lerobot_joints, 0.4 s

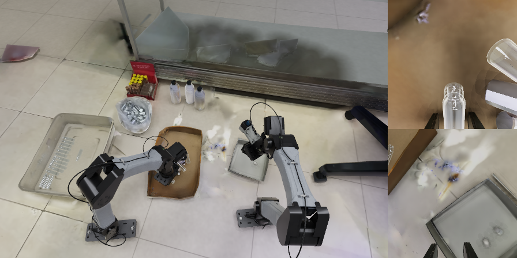R joints -6 64 53 -58 -22 -28, 246 -271 164, 38 33 -86, 48 -87 -12, 26. L joints -51 106 63 -48 0 -102, 197 69 16, 0 1 -100, 78 -63 -1, 29. Camera -143 -40 989, 52 -2 -85, -8 -100 -2
{"right_j1.pos": -5.5, "right_j2.pos": 63.6, "right_j3.pos": 53.2, "right_j4.pos": -57.6, "right_j5.pos": -21.9, "right_j6.pos": -28.4, "right_grip.pos": 29, "left_j1.pos": -50.7, "left_j2.pos": 105.9, "left_j3.pos": 63.2, "left_j4.pos": -47.7, "left_j5.pos": 0.2, "left_j6.pos": -101.8, "left_grip.pos": 31}

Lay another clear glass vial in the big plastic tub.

{"right_j1.pos": -5.5, "right_j2.pos": 63.6, "right_j3.pos": 53.2, "right_j4.pos": -57.6, "right_j5.pos": -21.9, "right_j6.pos": -28.4, "right_grip.pos": 29, "left_j1.pos": -50.7, "left_j2.pos": 106.0, "left_j3.pos": 63.2, "left_j4.pos": -47.7, "left_j5.pos": 0.2, "left_j6.pos": -101.9, "left_grip.pos": 9}
